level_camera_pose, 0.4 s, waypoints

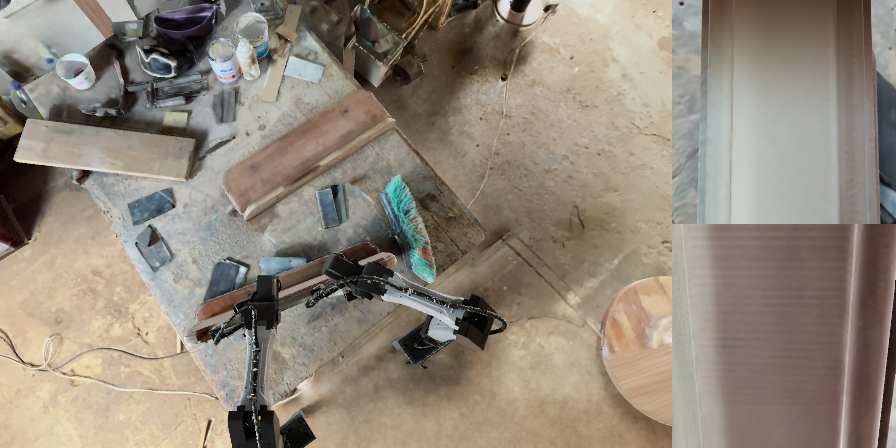R 21 1261 225, -25 95 20, -35 -29 89, 37. L -266 1265 112, -56 83 3, -35 -28 89, 37. Camera 1415, 0 96 29, 100 0 0
R505815306475595520465471589037 L433816278444583503465472589037

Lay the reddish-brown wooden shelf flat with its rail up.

R503818306474595519463472589018 L433817277443582502464473589067
